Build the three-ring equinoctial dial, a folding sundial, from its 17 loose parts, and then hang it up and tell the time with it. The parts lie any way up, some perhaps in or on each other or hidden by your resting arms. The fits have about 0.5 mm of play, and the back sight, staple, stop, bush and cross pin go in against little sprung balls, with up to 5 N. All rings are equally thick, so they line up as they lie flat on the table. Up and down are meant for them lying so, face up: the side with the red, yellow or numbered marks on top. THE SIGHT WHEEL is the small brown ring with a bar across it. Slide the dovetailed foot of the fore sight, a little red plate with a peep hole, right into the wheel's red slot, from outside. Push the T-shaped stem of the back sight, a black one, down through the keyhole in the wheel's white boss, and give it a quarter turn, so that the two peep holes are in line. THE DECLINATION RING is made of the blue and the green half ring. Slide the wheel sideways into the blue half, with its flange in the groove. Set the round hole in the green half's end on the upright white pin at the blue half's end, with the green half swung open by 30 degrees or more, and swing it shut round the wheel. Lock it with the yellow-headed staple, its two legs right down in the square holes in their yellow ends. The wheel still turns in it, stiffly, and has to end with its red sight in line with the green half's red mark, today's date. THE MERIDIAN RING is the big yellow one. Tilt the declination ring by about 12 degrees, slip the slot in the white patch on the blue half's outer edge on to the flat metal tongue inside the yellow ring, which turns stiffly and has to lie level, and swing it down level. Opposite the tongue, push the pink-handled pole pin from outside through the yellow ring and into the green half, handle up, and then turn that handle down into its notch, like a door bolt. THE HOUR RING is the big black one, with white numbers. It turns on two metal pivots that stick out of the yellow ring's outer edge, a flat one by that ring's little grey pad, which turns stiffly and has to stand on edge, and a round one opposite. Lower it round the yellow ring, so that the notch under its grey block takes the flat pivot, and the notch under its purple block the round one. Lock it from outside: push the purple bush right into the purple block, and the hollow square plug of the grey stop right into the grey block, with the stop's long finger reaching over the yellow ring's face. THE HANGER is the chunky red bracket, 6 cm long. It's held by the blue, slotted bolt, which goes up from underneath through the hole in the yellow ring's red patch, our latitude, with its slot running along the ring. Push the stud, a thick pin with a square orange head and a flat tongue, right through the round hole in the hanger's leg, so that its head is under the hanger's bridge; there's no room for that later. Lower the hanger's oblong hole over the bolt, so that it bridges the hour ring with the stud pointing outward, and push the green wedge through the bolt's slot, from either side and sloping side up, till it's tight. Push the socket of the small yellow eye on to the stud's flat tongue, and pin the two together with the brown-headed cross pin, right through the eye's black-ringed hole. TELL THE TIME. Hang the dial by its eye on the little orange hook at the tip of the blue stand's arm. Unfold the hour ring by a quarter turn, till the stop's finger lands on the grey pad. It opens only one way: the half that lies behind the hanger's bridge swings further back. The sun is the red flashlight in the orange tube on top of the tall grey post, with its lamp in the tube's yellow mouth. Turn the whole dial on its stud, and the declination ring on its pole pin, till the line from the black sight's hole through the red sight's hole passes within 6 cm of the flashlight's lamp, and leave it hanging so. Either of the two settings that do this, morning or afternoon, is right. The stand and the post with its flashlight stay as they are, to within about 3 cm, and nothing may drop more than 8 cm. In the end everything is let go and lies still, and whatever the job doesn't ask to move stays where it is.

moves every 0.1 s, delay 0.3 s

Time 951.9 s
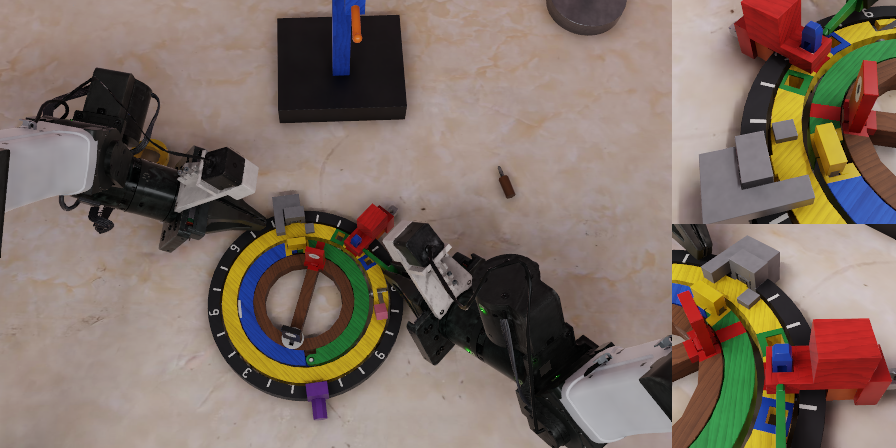C567 R515702319437551559568499573010 L480706334586550492491500400000

R503509496496499497491 L497511491496500505500
R503509496496499497491 L497511491496500505500
R502508496496499497491 L497511491496500505500
R501506496497499497491 L497511491496500505500
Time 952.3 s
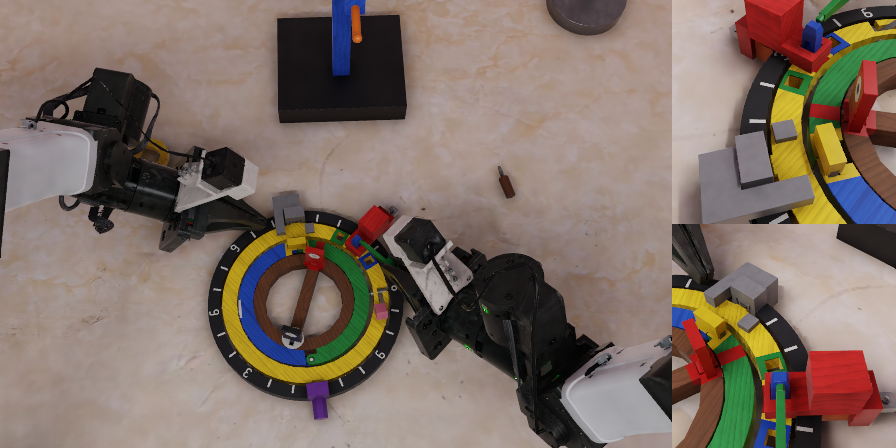C567 R514699321436547561568498573010 L480706334586550492491500400000

R500503498 L497511491496500505500
L497511491496500505500
R500498501 L497511491496500505500
R500498500 L497511491496500505500
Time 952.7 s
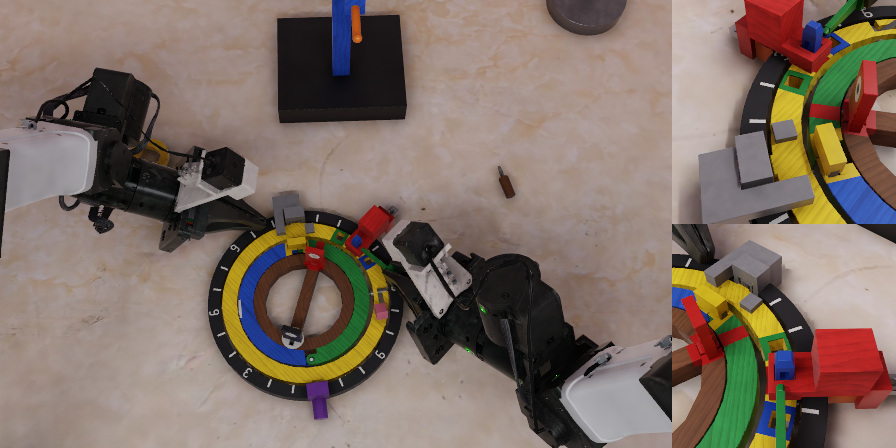C567 R515702319437551559568499574010 L480706334586550492491500400000

R500498500 L497511491496500505500
R500495503501501501491 L497511491496500505500
R500492505 L497511491496500505500
R500492505 L497511491496500505500
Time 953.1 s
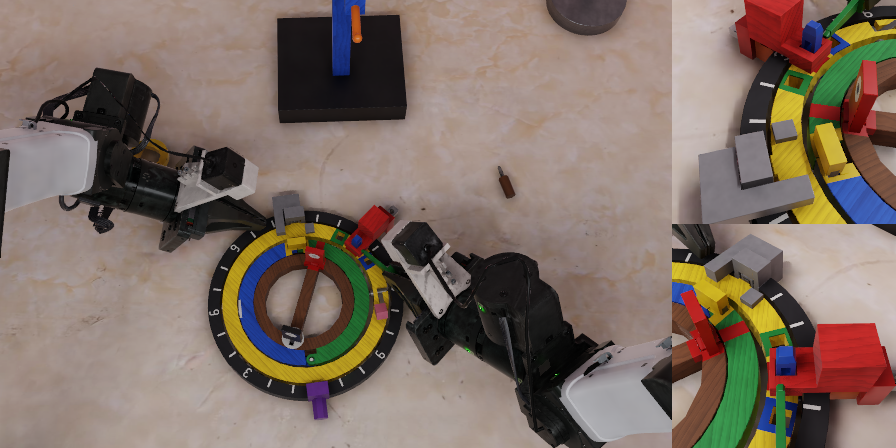C567 R515702319437551558568499574010 L480706334586550492491500400000

R500492505 L496511491496500505500
R501495504501501500491 L496511491496500505500
R501497502 L497511491496500505500
R501498502 L497511491496500505500
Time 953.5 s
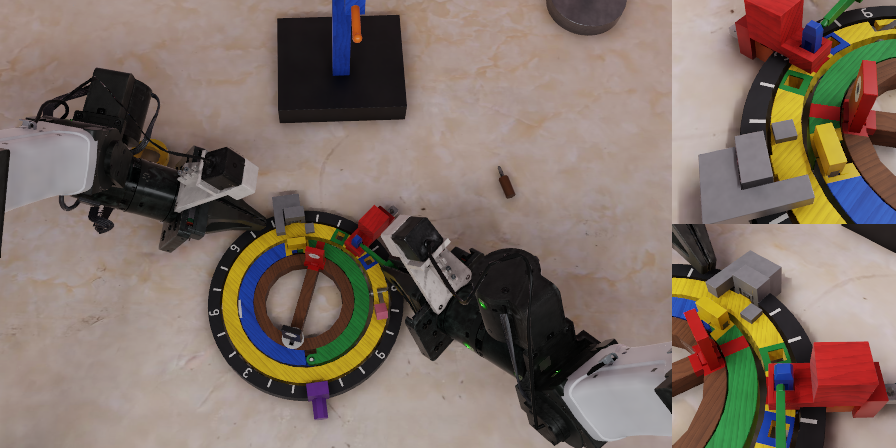C567 R514700320437550559568499574010 L480706334586550492491500400000

R501498502 L497511491496500505500
R500499503 L497511491496500505500
R501500502 L497511491496500505500
R501500502 L497511491496500505500
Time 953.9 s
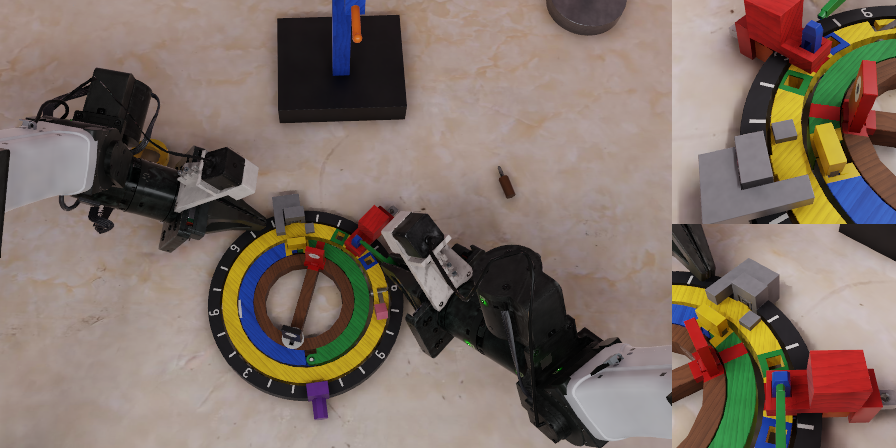C567 R514698320437550559568499574010 L480706334586550492491500400000

R501500502 L497511491496500505500
R501500502 L497511491496500505500
R501500502 L497511491496500505500
R501500502 L497511491496500505500
R501500502 L497511491496500505500
L497511491496500505500
L497511491496500505500
L497511491496500505500
L497511491496500505500
R500503499 L497511491496500505500
R501505497499499500491 L497511491496500505500
R501507496 L497511491496500505500
R502508495 L497511491496500505500
R502509495 L497511491496500505500
R502510494498499499491 L497511491496500505500
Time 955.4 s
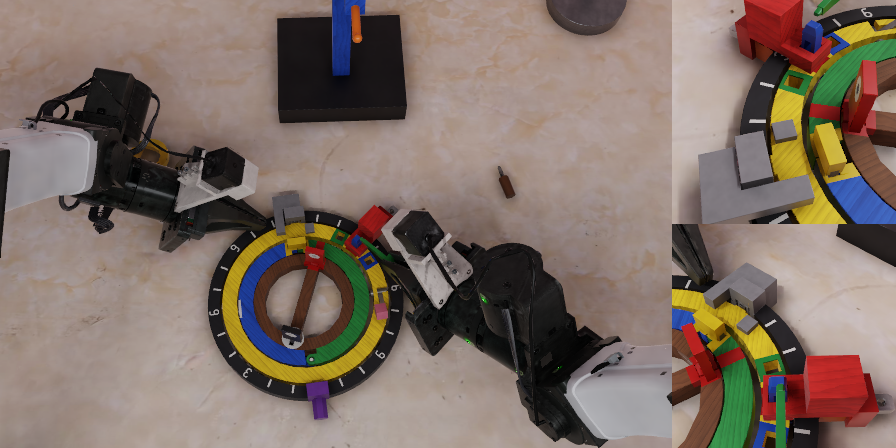C567 R514698321437549560568498573010 L480706334586550492491500400000

R503511494 L497511491496500505500
R503510493 L497511491496500505500
R503509493 L497511491496500505500
R503508493 L497511491496500505500
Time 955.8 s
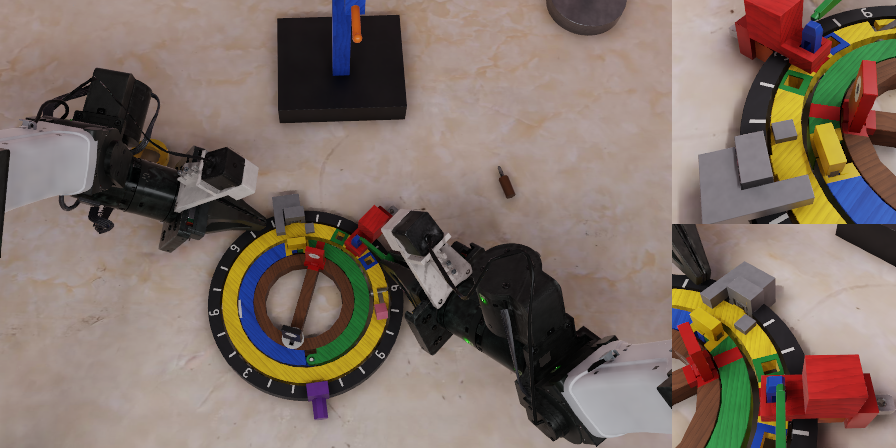C567 R514699321437549560568498573010 L480706334586550492491500400000

R502508494 L497511491496500505500
R503508494 L497511491496500505500
R502507494 L496511491496500505500
R501504496 L497511491496500505500
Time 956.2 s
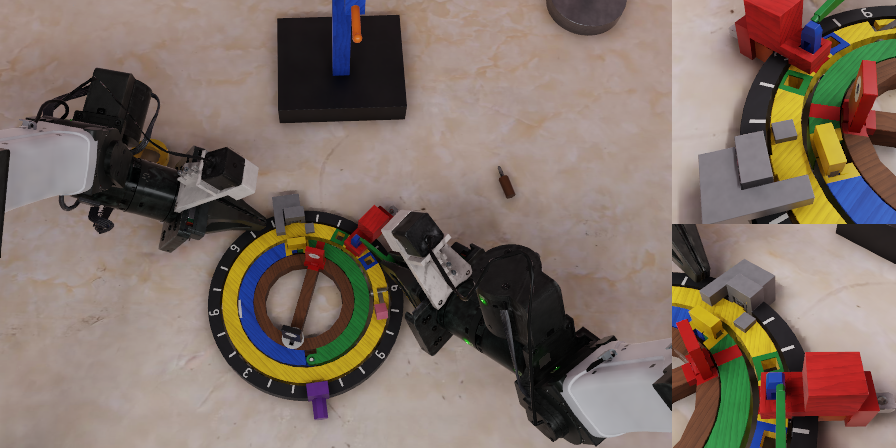C567 R514699321437549560568498573010 L480706334586550492491500400000

R499501498 L497511491496500505500
L497511491496500505500
L497511491496500505500
L497511491496500505500
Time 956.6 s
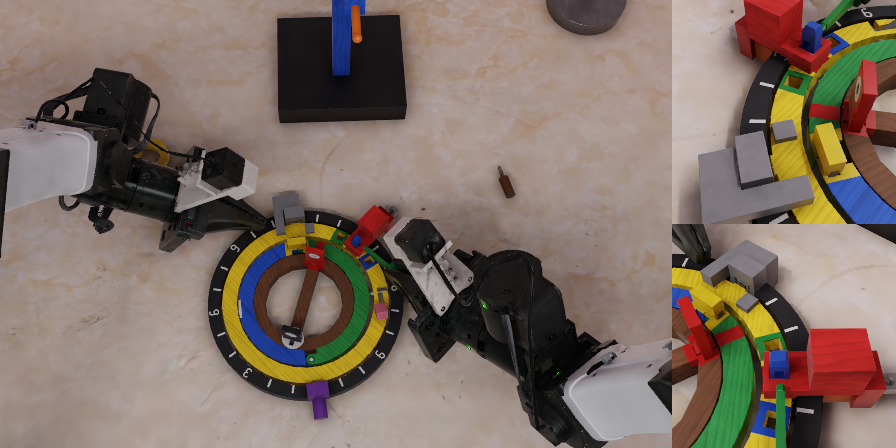C567 R515701320437551559568499574010 L480706334586550492491500400000

L497511491496500505500
L497511491496500505500
R499500501 L497511491496500505500
R498500502 L497511491496500505500
R498500502 L497511491496500505500
R498499502 L497511491496500505500
R498497503 L497511491496500505500
R498497503 L497511491496500505500
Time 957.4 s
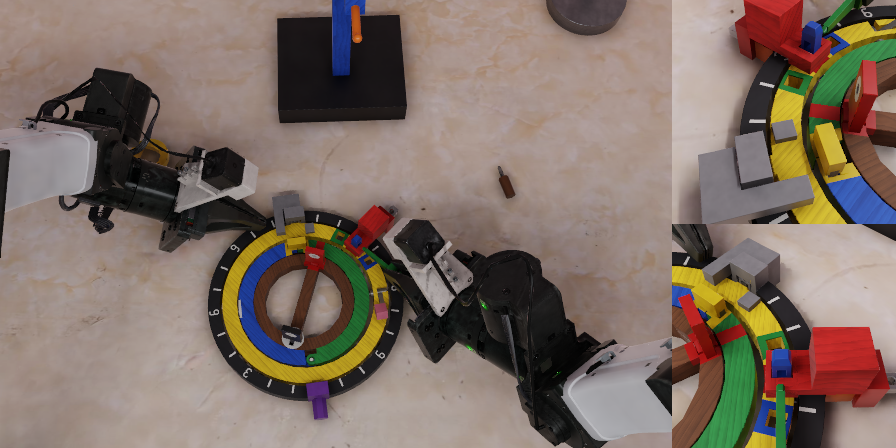C567 R515702320437551558567499574010 L480706334586550492491500400000

R498497503 L497511491496500505500
R499497502 L497511491496500505500
R499498501 L497511491496500505500
L497511491496500505500
L497511491496500505500
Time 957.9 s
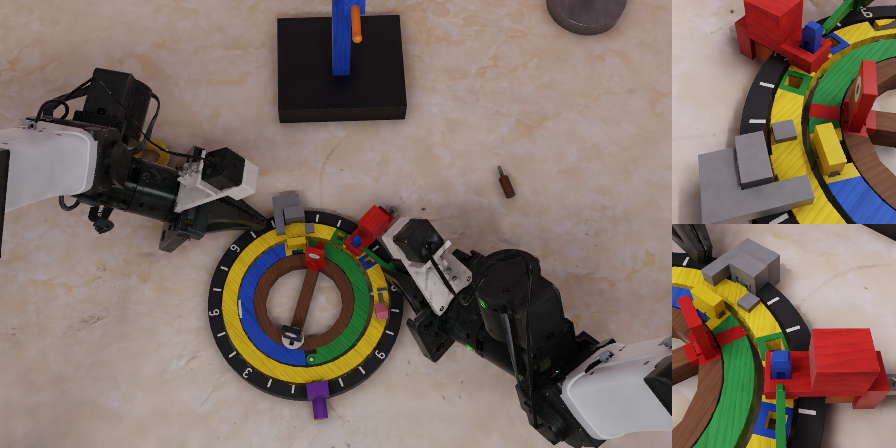C567 R515702320437551558567499574010 L480706334586550492491500400000

L497511491496500505500
L496511491496500505500
L496511491496500505500
L497511491496500505500
R500500501 L497511491496500505500
R499501501 L497511491496500505500
L497511491496500505500
L497511491496500505500
R500502500 L497511491496500505500
R500502499 L497511491496500505500
L497511491496500505500
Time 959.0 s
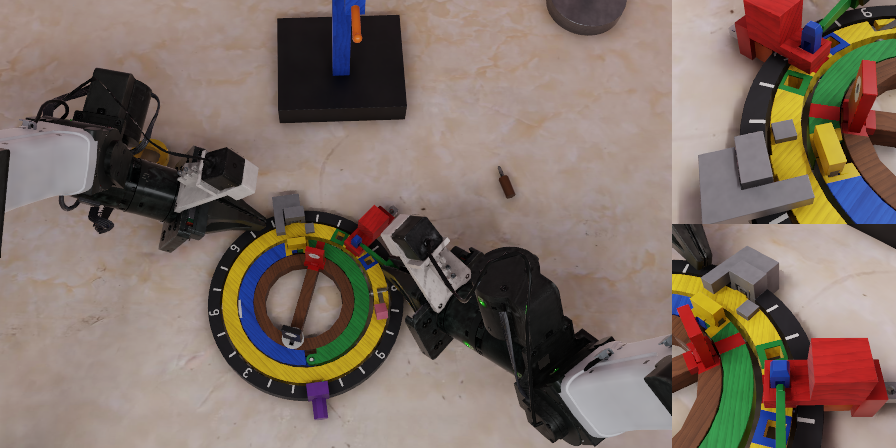C567 R514701320437550559567499574010 L480706334586550492490500400000

L497511491496500505500
L497511491496500505500
L497511491496500505500
L497511491496500505500
L497511491496500505500
L497511491496500505500
L497511491496500505500
L497511491496500505500
R502501501 L497511491496500505500
R503502501 L497511491496500505500
R503502501 L497511491496500505500
R502501500 L497511491496500505500
R502501500 L497511491496500505500
R502501500 L497511491496500505500
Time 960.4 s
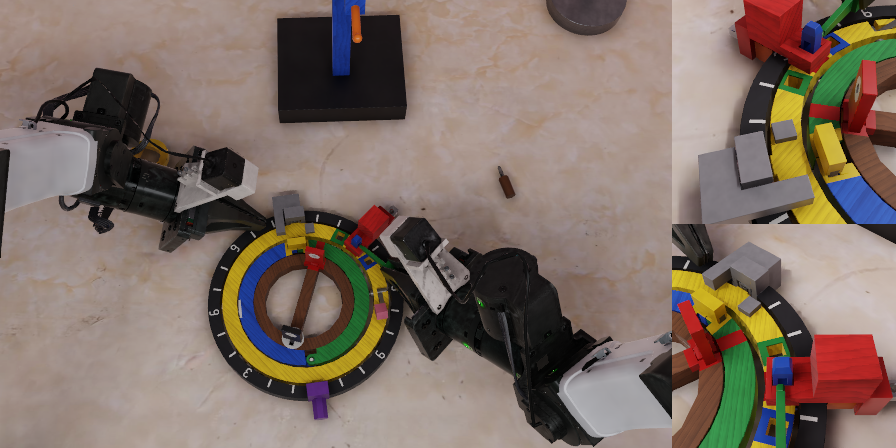C567 R514702320437551558567499574010 L480706334586550492490500400000

R502501500 L497511491496500505500
R502501500 L497511491496500505500
R502502499 L497511491496500505500
R501502499 L497511491496500505500
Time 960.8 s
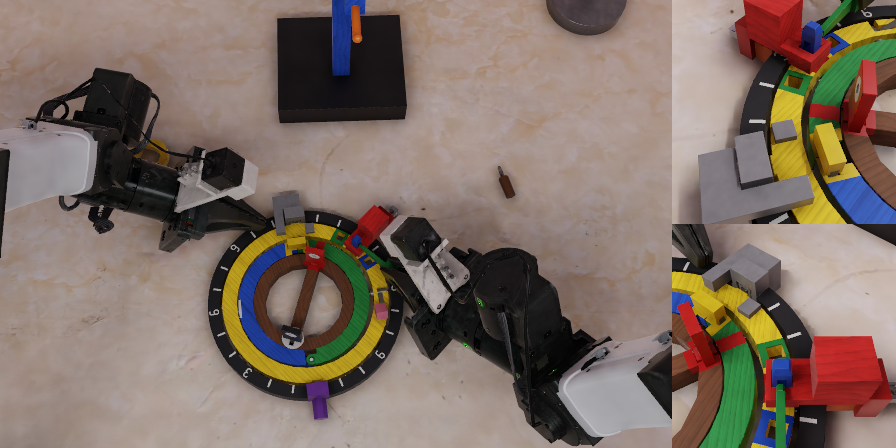C567 R514702321436550559567499574010 L480706334586550492490500400000

R501502498 L497511491496500505500
L497511491496500505500
L497511491496500505500
L497511491496500505500
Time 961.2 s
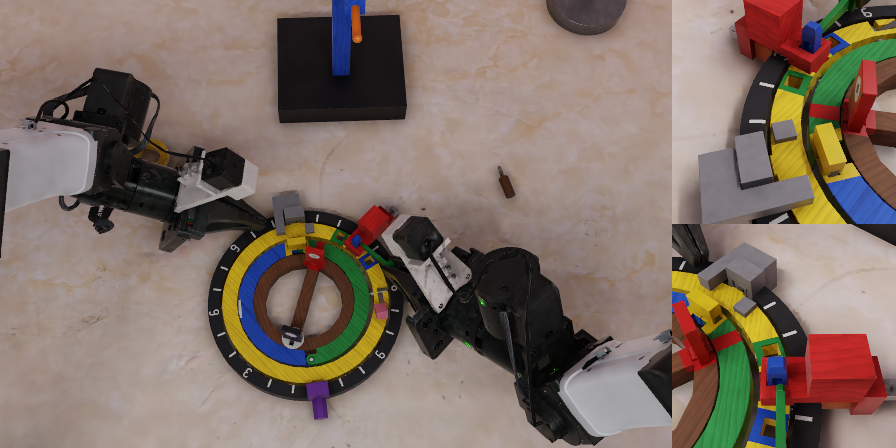C567 R515702321437550559568499574010 L480706334586550492490500400000

L497511491496500505500
R499500500 L497511491496500505500
R498500500 L497511491496499505500
R497500501 L497511491496500505500
R497500502 L496511491495500505500
R497499502 L496511492495499505500
R496499503 L496511491495500505500
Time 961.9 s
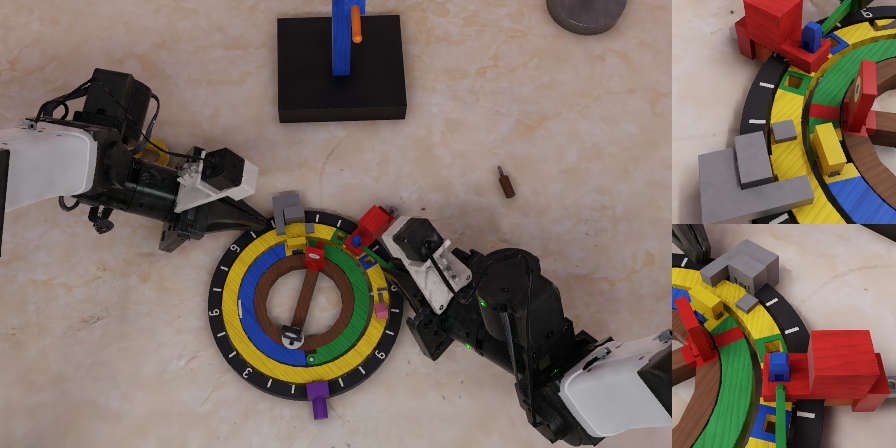C567 R515702320436551558567499574010 L480706334587549492490500400000

R496499503 L497511491495500505500
R496499504 L497511491495500505500
R495499504 L497511491495500505500
R495499505 L497511491495500505500
R494499505 L497511491495500505500
R494499506 L497511491495500506500
R494499505 L497511491495500506500
R494499505 L497511491495500505500
R494499504 L497511491495500505500
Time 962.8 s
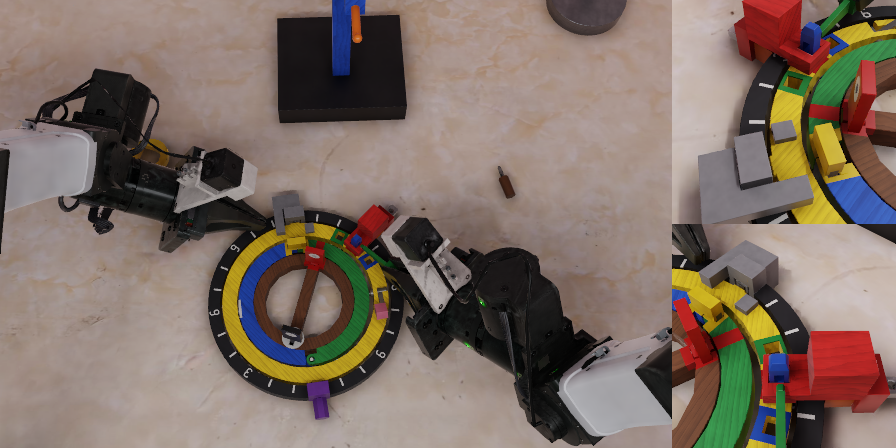C567 R515702321436550559567499574010 L480706334587549492490500400000

R494499504 L497511491495500505500
R495499503 L497511491495500506500
L497511491495500506500
R501501498 L496511492495499505500
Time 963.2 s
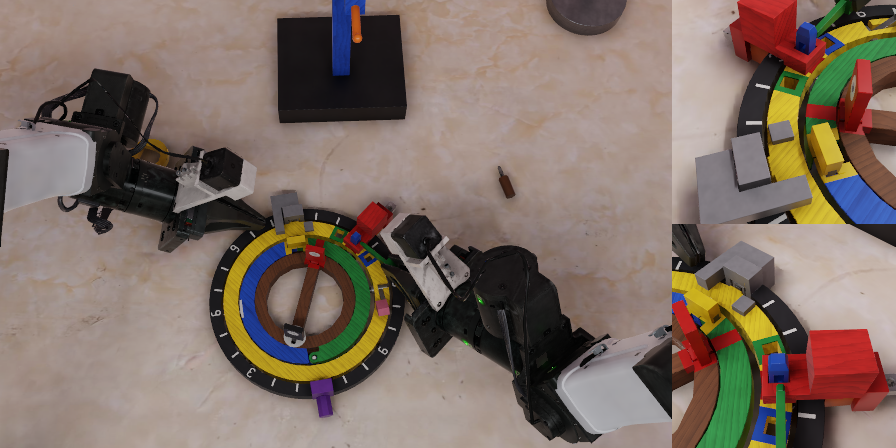C567 R514702322437550559568499574010 L480706334587549492491500400000

L496511492495499505500
L496510492495499505500
L496510492495499505500
L496511492495499505500
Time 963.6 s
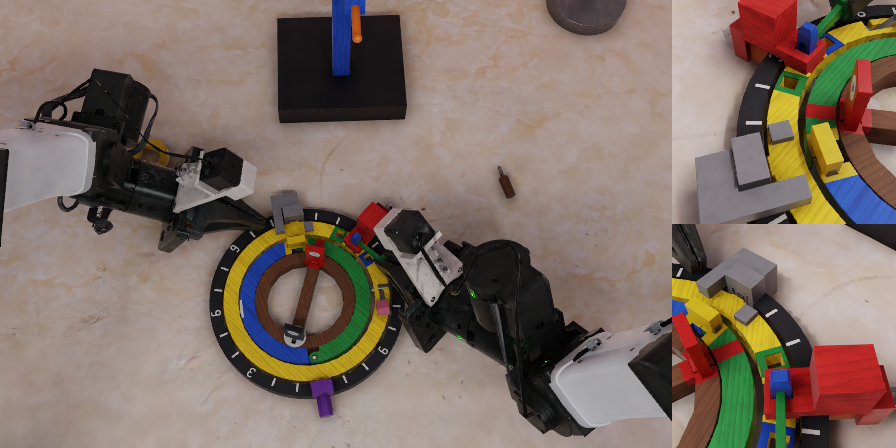C567 R513702322437551559567499574010 L480706334587549492491500400000

L496511492495499505500
L496511492495499505500
R500500499 L496511492495499505500
R498499500501499500491 L496510492495499505500
R497499501 L496510492496499505500
R497499501 L496510492496499505500
R496499502 L496511492495499505500
R495499503 L496511492495500505500
R494499504 L496510492495499505500
R493499504 L496510492495499505500
R494499504 L496511492495499505500
R495500503 L496511492495499505500
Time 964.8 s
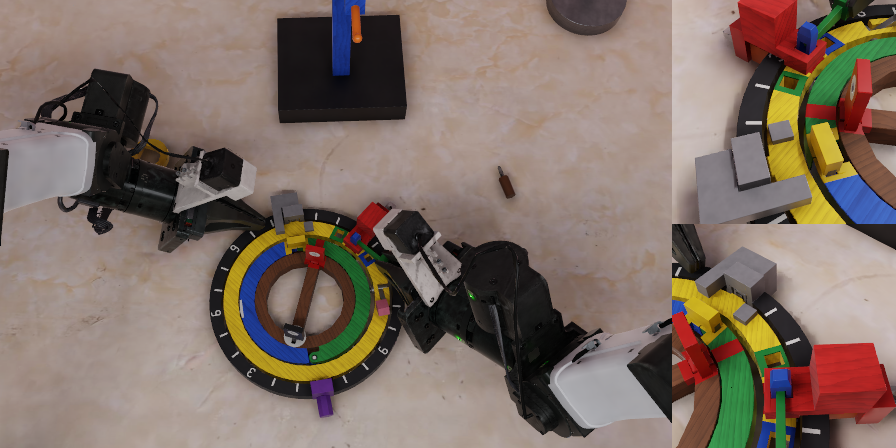C567 R513702322437551559568499573010 L480706334587549492491500400000

R495501502 L496510492495499505500
R496501502 L496510492495499505500
R496501502 L496510492495499505500
R496500502 L496511492495499505500
